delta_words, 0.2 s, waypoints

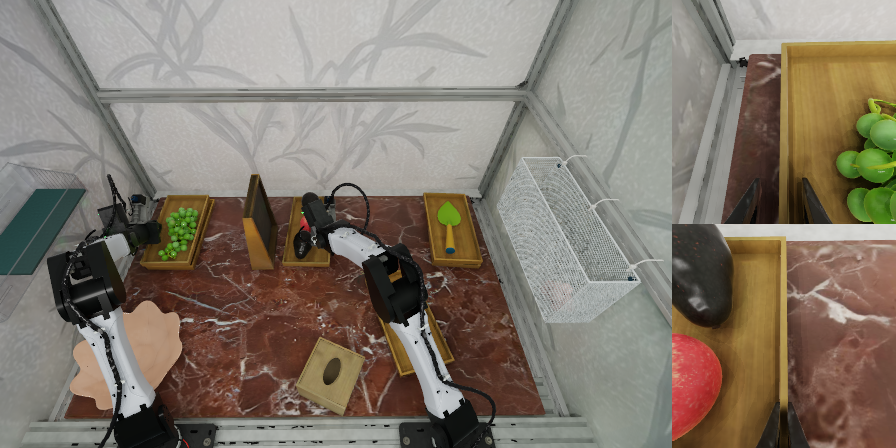R -18 859 683, 7 73 68, 100 -5 -5, 5. L -572 848 698, -2 62 79, 100 0 2, 29. Camera 886, 0 77 64, 100 0 0

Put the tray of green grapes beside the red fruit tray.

R left 30 down 5 away 3 tipaway 1 ccw 3 tipleft 3 close 5 L close 1
